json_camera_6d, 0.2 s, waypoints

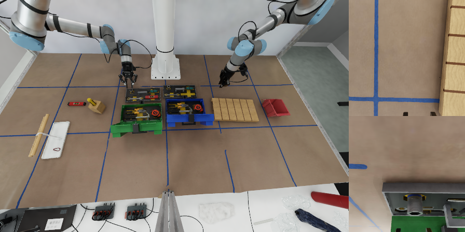R -348 -228 899, 5 98 17, 99 -6 9, 36. L 354 -239 883, -5 42 91, 6 91 -41, 31. Camera 807, 5 -42 -91
{"right": {"position": [-0.348, -0.228, 0.899], "rotation": [-0.100, -0.169, 0.981, 0.994, -0.062, 0.090], "gripper": 0.036}, "left": {"position": [0.354, -0.239, 0.883], "rotation": [0.997, -0.032, 0.069, 0.058, 0.909, -0.413], "gripper": 0.031}}

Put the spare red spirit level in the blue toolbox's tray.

{"right": {"position": [-0.395, -0.219, 0.875], "rotation": [-0.305, -0.269, 0.914, 0.950, -0.155, 0.271], "gripper": 0.036}, "left": {"position": [0.353, -0.239, 0.883], "rotation": [0.997, -0.033, 0.069, 0.059, 0.909, -0.412], "gripper": 0.031}}
